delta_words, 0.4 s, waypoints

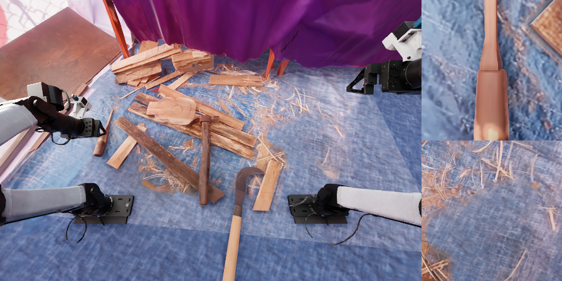R 427 310 309, -1 88 47, 100 1 0, 95. L -464 539 297, -3 96 28, 100 1 9, 68. Camera 616, 0 90 44, 100 0 0

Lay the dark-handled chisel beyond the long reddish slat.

R right 0 L left 5 down 40 away 13 tipaway 1 tipleft 1
